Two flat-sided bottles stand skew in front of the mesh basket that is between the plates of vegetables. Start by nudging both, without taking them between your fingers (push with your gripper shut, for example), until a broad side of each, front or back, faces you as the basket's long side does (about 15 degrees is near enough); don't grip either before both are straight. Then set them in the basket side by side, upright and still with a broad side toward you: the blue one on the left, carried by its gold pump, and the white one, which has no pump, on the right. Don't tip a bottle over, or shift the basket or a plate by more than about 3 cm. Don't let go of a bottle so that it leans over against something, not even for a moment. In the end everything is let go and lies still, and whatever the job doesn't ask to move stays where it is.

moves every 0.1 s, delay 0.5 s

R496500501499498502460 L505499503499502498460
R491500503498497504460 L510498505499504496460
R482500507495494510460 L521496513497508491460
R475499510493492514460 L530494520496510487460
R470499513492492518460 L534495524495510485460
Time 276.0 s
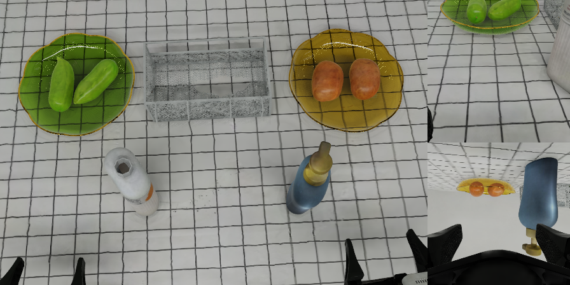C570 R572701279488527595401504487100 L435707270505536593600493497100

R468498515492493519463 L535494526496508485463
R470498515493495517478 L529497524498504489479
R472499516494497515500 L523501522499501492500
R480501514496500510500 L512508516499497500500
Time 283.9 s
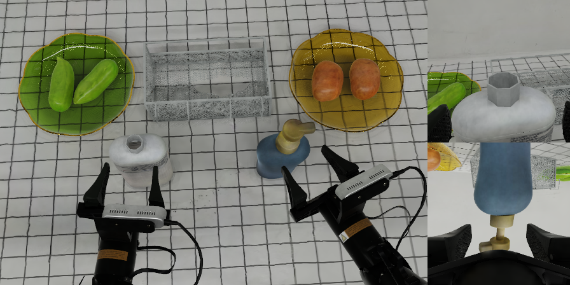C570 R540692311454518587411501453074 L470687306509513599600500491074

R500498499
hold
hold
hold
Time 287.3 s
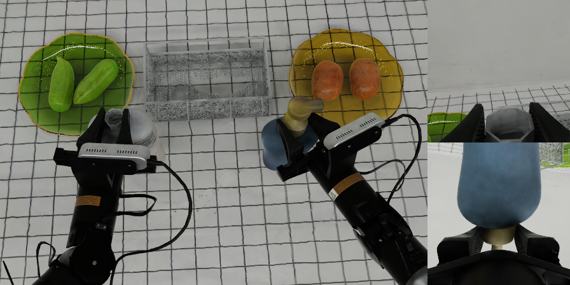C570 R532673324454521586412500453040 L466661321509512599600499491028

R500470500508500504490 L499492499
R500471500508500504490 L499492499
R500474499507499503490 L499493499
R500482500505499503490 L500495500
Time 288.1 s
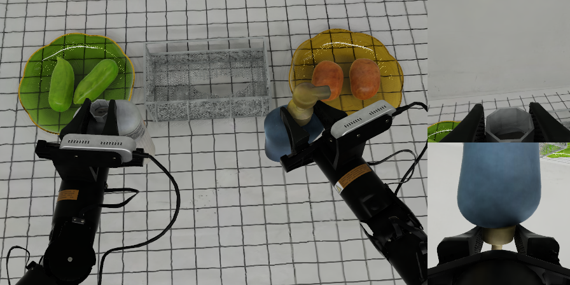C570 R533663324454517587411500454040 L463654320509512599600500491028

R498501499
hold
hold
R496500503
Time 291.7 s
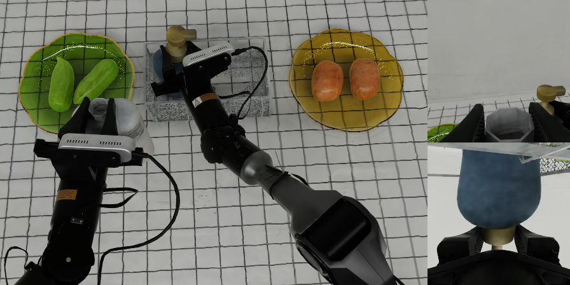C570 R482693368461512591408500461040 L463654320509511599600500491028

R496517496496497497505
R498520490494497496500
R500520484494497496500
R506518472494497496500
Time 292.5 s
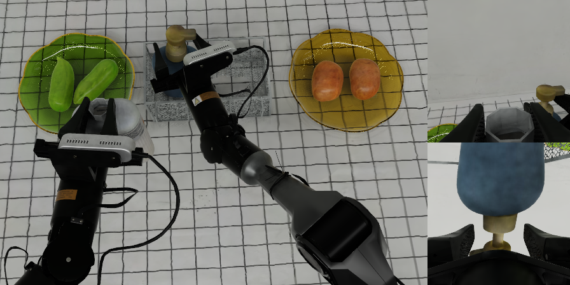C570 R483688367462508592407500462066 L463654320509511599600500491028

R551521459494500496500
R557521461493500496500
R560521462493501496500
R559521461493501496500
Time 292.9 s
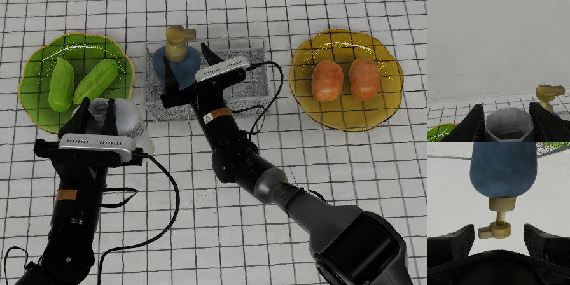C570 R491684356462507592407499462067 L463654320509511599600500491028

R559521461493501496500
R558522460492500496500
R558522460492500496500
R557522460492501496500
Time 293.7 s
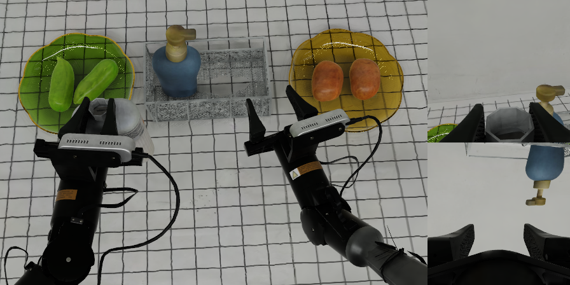C570 R530679333468506594405499468067 L463654320509511599600500491028

R507532490488499496500
R503532494488499496500
R502533495489500496500
R502532495489500497500
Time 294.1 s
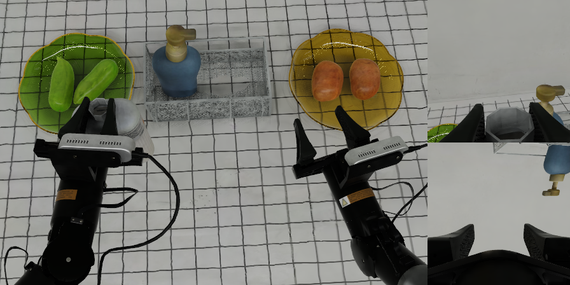C570 R546676323470503595405500470067 L463654320509511599600500491028

R502532495489500497500
R501528496490499497500
R501520498493500498500
R500512499496500499500
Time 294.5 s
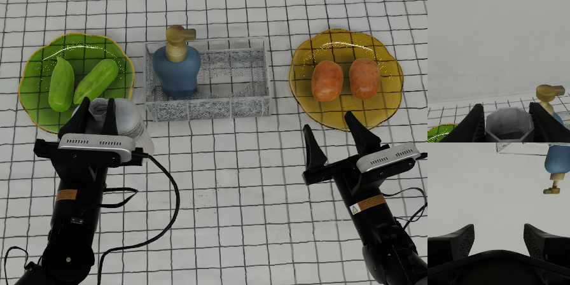C570 R548676322469503595405500469067 L463654320509511599600500491028

R500506500
hold
hold
hold
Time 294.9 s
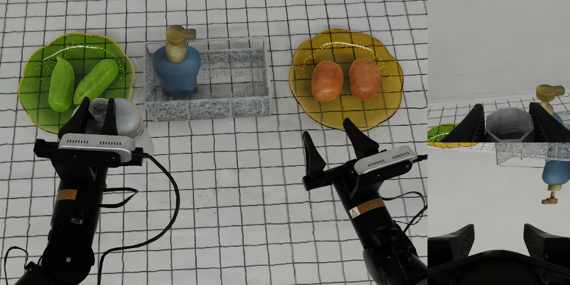C570 R548682321469511594405500469067 L463654320509511599600500491028

hold
L506500504
L512500507
L528499517501500500490
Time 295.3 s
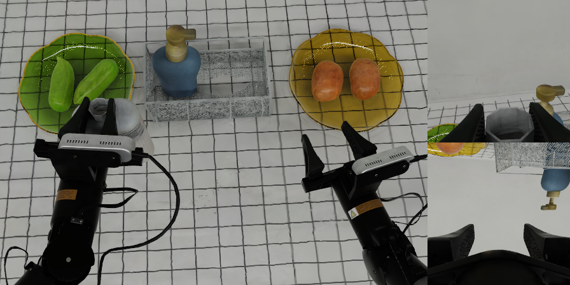C570 R548684321469513594405500469067 L463654321509511599600500491028

L542497525503501499490
L552496531504501498490
L557495533505501498490
L559494533505501499490
L559494533505501499490
L558494533506501499490
L557494533506501499490
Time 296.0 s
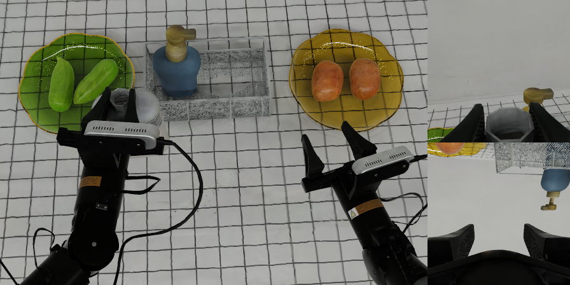C570 R548684321469513594405500469067 L475655328511511599599500489028

L554494535505500500490
L550494537504500500490
L538495542503500500490
L528497546
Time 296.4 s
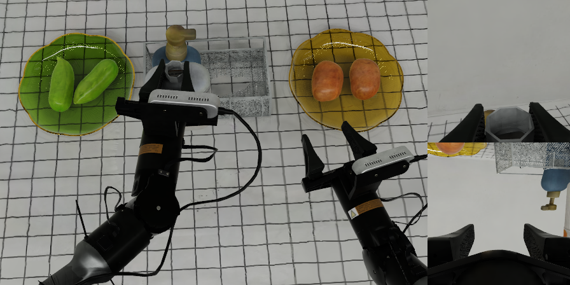C570 R548684321469513594405500469067 L495655340513507599599500487028

L517498545
L506499545
L500506534
L499513523498500501490
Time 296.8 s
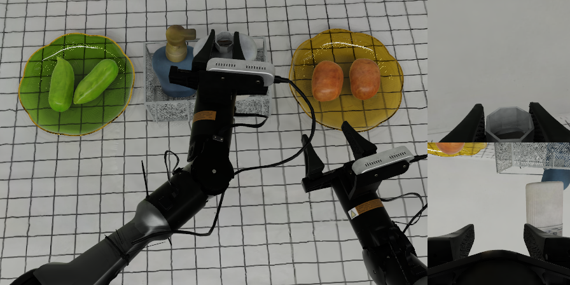C570 R548684321469513594405500469067 L512655353514503599599500486028

L501528511496501500490
L502538504495501500490
L502548501496501500490
L502555501496501501490
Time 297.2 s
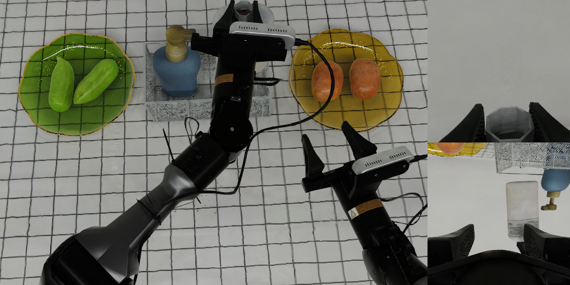C570 R548684321469513594405500469067 L516657366514503599599501486028

L502553501497502501490
L501547500497501500490
L499534501
L498523501
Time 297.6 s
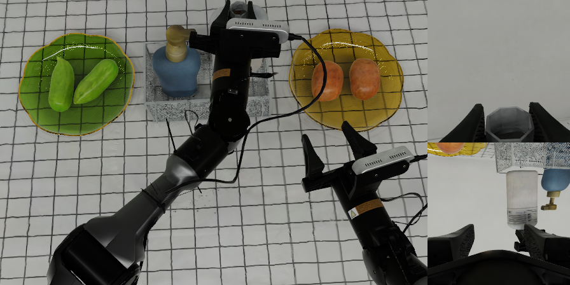C570 R548684321469513594405500469067 L515668370513508599599500487028

L496512501
L496511501
L497511501
L497510502
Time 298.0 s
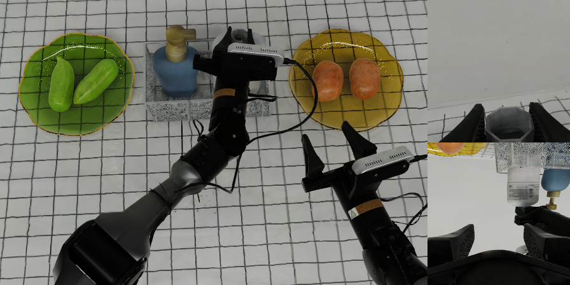C570 R548684321469513594405500469067 L516687369516514598599501484028

L497509502499499501528
L497507502499499501528
L497507502499499501523
L497507502
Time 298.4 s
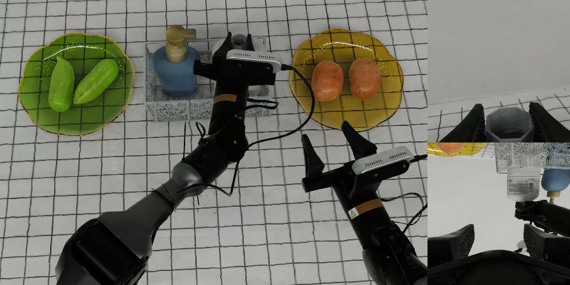C570 R548684321469513594405500469067 L516687369516511598599499484028

L496505496
L495504490
L493499476
L493493464
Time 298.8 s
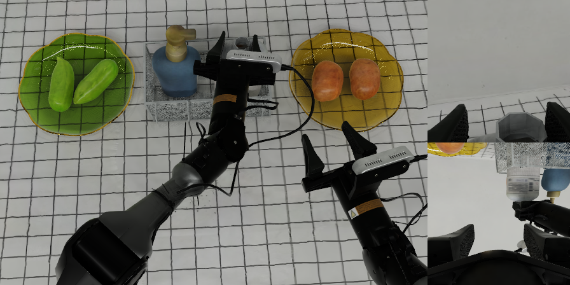C570 R548684321469513594405500469067 L516687369516511598599499484054

L493488453
L491484447
L481487448502501500500
L472490450502502500500
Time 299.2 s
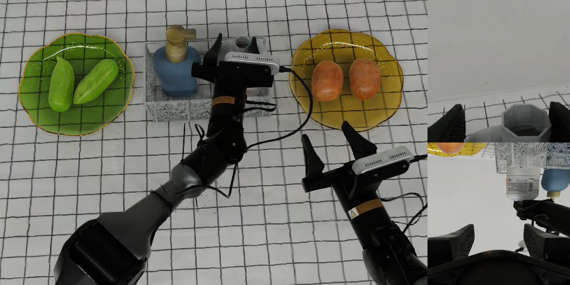C570 R548684321469513594405500469067 L514688367514513598599500486055

L458497458501504499500
L450501464501505499500
L445504468501506499500
L440506472501506499500
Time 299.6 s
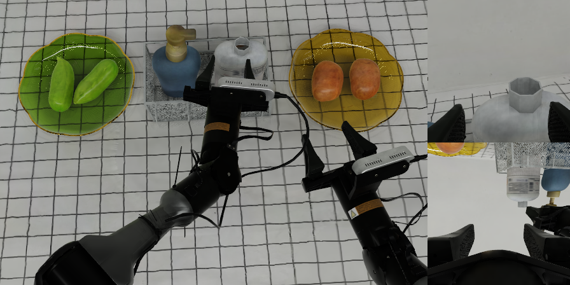C570 R548684321469513594405500469067 L510684351514513598599501486055

L440506472501506499500
L441507472501507499500
L443507471500507499500
L445507471500507499500
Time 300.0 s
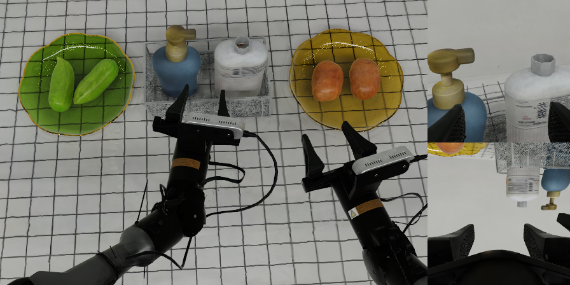C570 R548684321469513594405500469067 L498683338519513597598501481055

L459507477500506499500
L473507482499505499500
L487504489499504499500
L495501494
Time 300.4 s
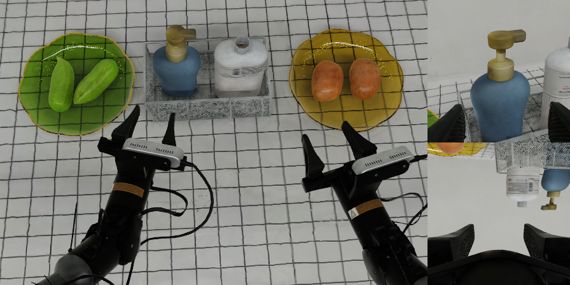C570 R548684321469513594405500469067 L474685327525512596597501475055

L499501497
L500503498
L499503498
L499503498
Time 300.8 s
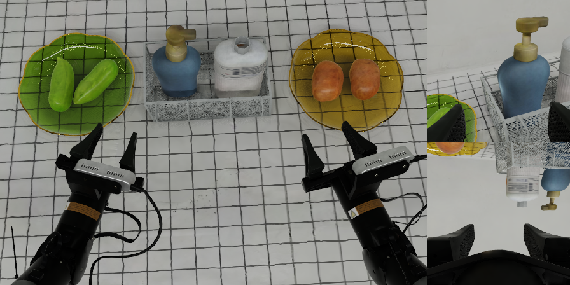C570 R548684321469513594405500469067 L463686321530512595595501470055

L499502499
hold
hold
hold
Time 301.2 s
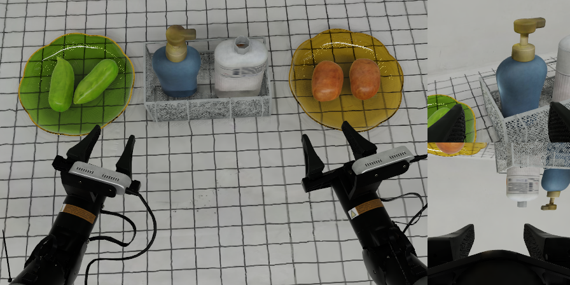C570 R548684321469513594405500469067 L463686320531512594595500469055

hold
hold
hold
hold
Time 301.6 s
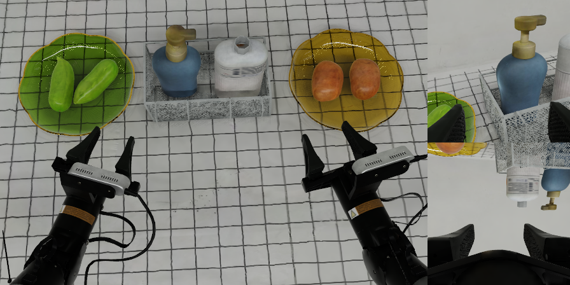C570 R548684321469513594405500469067 L463686320531512594595499469055

hold
hold
hold
hold
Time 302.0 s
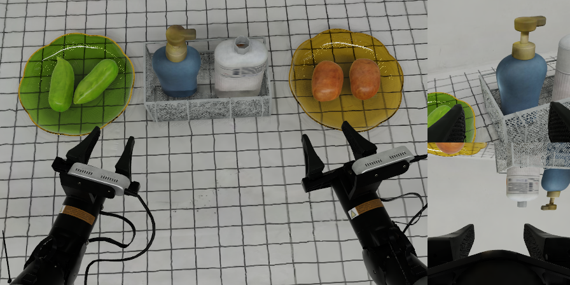C570 R548684321469513594405500469067 L463686320531512594595499469055

hold
hold
hold
hold
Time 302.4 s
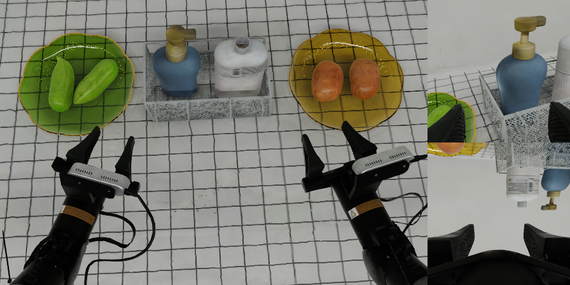C570 R548684321469513594405500469067 L463686320531512594595499469055

done
